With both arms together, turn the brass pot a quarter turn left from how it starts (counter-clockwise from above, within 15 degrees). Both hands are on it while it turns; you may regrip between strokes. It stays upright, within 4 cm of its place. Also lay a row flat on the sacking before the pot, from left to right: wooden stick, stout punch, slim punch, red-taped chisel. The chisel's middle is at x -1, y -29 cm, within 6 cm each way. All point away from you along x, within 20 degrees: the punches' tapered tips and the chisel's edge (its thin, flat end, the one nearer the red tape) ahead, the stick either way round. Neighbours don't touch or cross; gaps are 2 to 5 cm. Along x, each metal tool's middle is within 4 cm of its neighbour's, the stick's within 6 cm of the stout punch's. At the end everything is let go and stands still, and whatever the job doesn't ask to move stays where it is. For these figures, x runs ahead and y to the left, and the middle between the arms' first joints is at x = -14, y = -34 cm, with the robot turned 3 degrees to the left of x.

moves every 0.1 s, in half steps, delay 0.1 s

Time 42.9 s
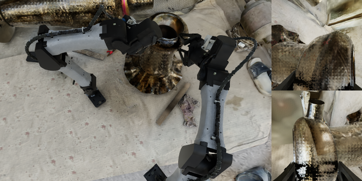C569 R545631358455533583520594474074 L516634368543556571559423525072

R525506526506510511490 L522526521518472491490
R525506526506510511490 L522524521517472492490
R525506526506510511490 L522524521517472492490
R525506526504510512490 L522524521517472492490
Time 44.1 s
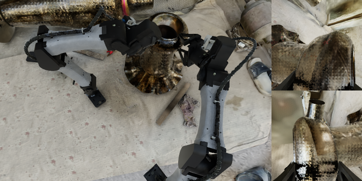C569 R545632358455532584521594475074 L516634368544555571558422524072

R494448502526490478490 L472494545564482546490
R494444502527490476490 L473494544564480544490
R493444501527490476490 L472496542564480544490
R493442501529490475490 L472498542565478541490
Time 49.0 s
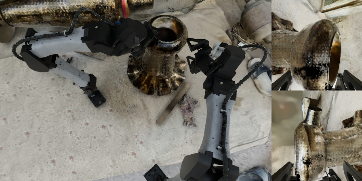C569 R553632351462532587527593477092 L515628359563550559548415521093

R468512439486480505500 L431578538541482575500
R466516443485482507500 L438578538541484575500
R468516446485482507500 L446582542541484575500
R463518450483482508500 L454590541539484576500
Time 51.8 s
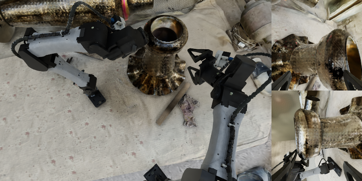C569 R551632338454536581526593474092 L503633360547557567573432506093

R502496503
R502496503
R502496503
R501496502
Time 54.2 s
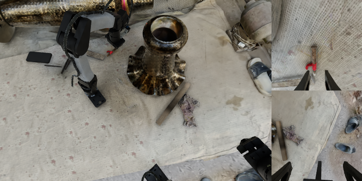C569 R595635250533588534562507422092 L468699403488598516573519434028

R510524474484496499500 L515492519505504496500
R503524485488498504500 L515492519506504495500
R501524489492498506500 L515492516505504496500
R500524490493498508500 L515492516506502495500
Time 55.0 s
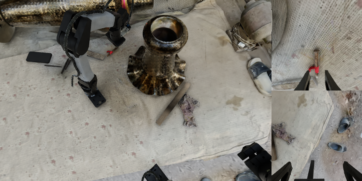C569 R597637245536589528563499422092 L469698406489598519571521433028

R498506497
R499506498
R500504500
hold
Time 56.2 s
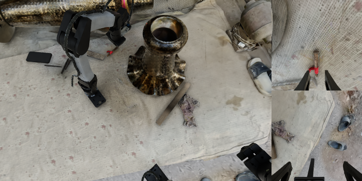C569 R597638245534590527563499423092 L469698406491598519572520433028

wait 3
L490518500501494504500
L480534500500488510500
L475548497499486511500
L472556494497488512500
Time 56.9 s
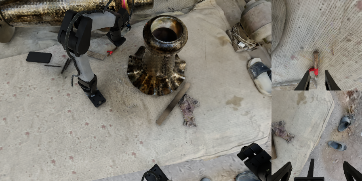C569 R597638245535590527563499422092 L469700406489598518572520434028

L470552491499490511500
L472546494499494508500
L475538494499494508500
L478532494498496507500
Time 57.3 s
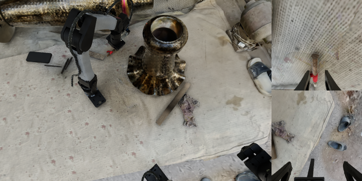C569 R597638245535590527563499422092 L466707405485598515573521435028

L479526493498498507500
L480520490498498507500
L481514489499498506500
L484512489
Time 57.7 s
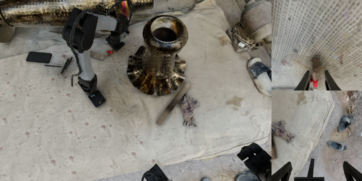C569 R597638245535590527563499422092 L466710405485598514574521436028

L484512489499498506500
L485510491499500506500
L484508489499500506500
L487506493
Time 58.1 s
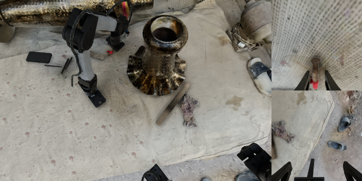C569 R597638245535590527563499422092 L465710405484598514574521436028

L490502497
L490502497
L490502497
L490504497500500503491
L490508497500500503491
L492508496500500503489
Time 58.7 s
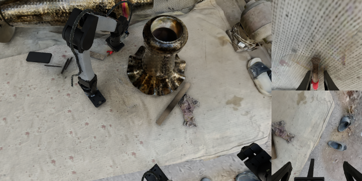C569 R597638245535590527563499422092 L465711405484598515573522436022

L493506498500500503494
L494506495500498503483
L495506496498498501486
L496506495498500501490
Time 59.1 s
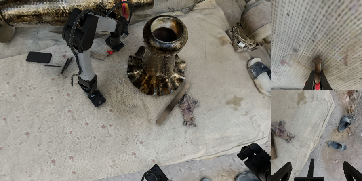C569 R597638245535590527563499422092 L464711405483597515573523436011

L496506495498500501490
L496506495498500501490
L496506495
L495506494
L495506494
L495506494
L495506494
L505478474497510502490
L513450455497522502490
L519438420497552500490
L527430395500578497490
L526444364496610498490
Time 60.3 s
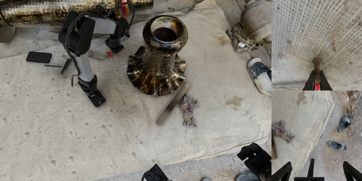C569 R597638245535590527563499422092 L465707398484597517564524427011

L525460346493632501490
L523474338491642505490
L525480336491646505490
L539482345496644498490
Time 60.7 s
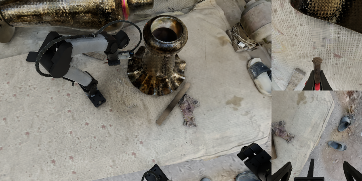C569 R597638245535590527563499422092 L468701374496597524507524403011

L551484351499642493490
L576480350503642485490
L592478345503642478490
L599474334502644476490
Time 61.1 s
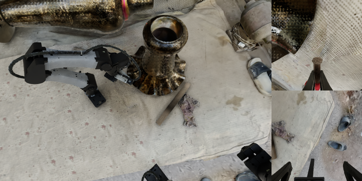C569 R597638245535590527563499422092 L476699349516596522437527427011

L602472325499644476490
L591474320497644480490
L584472318494644479490
L577474329492638481490
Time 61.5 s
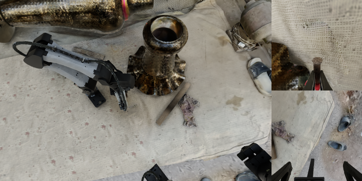C569 R597638245535590527563499422092 L487700324528596505405529492011

L566476334489634483490
L562482348489622486490
L559484358490612487490
L558486373486592485490
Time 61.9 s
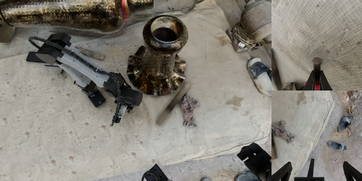C569 R597638245535590527563499422092 L494702303524596488418527550011

L559488383485576484490
L547494410485554487490
L536500426487540490490
L512512453489526496490
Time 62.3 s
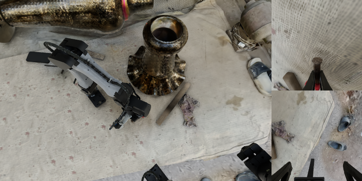C569 R597638245535590527563499422092 L500705291520596480440529574011

L494520469492516503490
L492516483494508505490
L491516495495504506490
L494506492494504505490
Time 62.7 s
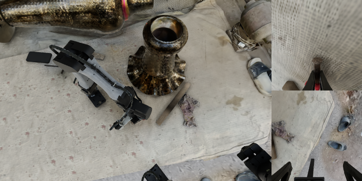C569 R597638245535590527563499422092 L500710290518596480444527578011

L499496486491504502490
L499492483490504500490
L499492483490504500490
L499492483491504502490
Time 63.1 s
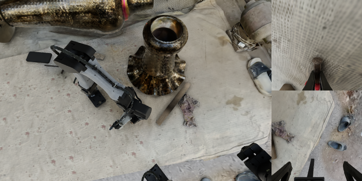C569 R597638245535590527563499422092 L499711291517597481444526579011

L499492483491504502490
L498492484493504501490
L500494487494502499490
L503494490
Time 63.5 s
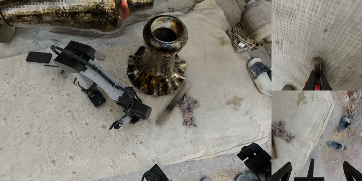C569 R597638245535590527563499422092 L499711290516596478444527579011

L502494493
L502494496
L503494498
L504496499
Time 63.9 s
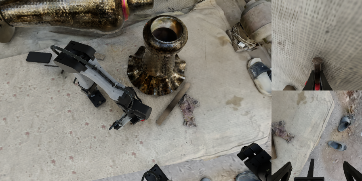C569 R597638245535590527563499422092 L499710289516596477445528579011

L504496499
L504496499
L504496499
L504496499
L504496499
L504496499
L504496499
L504496499
L504496499
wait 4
L498500501500500500517
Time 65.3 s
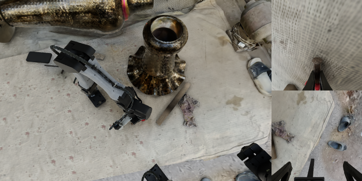C569 R597638245535590527563499422092 L500710289517596477445529578011

L498500501500500500517
L498500501500500500514
L498504501
L498504501
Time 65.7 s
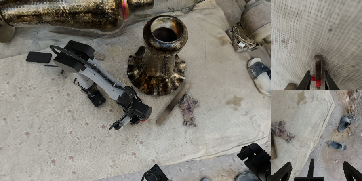C569 R597638245535590527563499422092 L500709289517596476445529578026

L497504502
L486482518502492503500
L479460534502482503500
L454452574507450509500
L429460611514422517500
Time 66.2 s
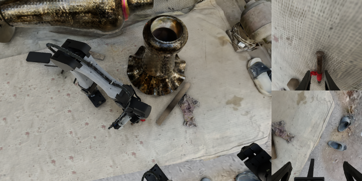C569 R597638245535590527563499422092 L500705290521595476443532576026

L399488650518394529505
L380508672519378538505
L380516677515372539500
L386514673511374534500
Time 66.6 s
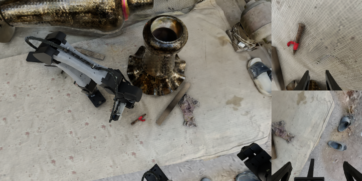C569 R597638245535590527563499422092 L490698310524596489412526540030

L397516664505378529500
L404516656501382524500
L401520646499382521500
L396520640495384519500
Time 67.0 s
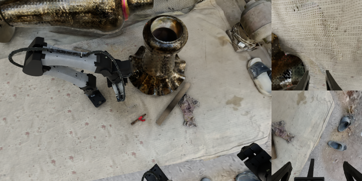C569 R597638245535590527563499422092 L479697338519598504405519474030

L379520622491384517500
L371520608488382517500
L358520578485386514500
L350518558483386511500
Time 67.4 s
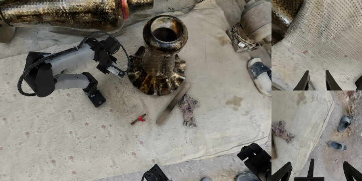C569 R597638245535590527563499422092 L461698363509599513446516417030

L343512536486386505500
L339508521488386501500
L338504504489388499500
L338502494490386497500
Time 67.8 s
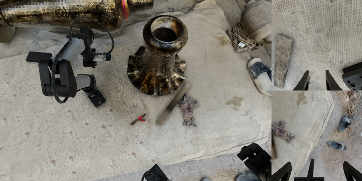C569 R597638245535590527563499422092 L434700371498600510514510401030

L347500485494392495500
L353500480496396495500
L370502477495404494500
L383504477497410492500
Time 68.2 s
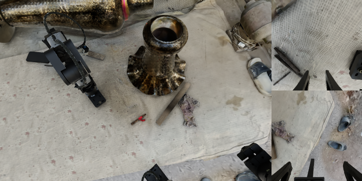C569 R597638245535590527563499422092 L407700368496600503570505429030

L403504479497422492500
L414504481497430492500
L439504487498450494500
L457506490498462494500
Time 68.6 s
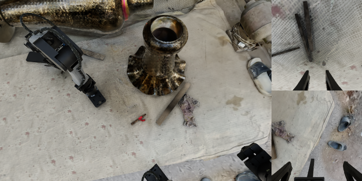C569 R597638245535590527563499422092 L389700364497600500593503463030

L482506494498478494500
L496508495498486494500
L505508496498492494500
L505508496498494494500
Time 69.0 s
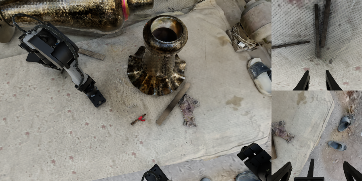C569 R597638245535590527563499422092 L385700364497600500596503474030

L505508496498496494500
L505508496498496494500
L505506496
L504502499
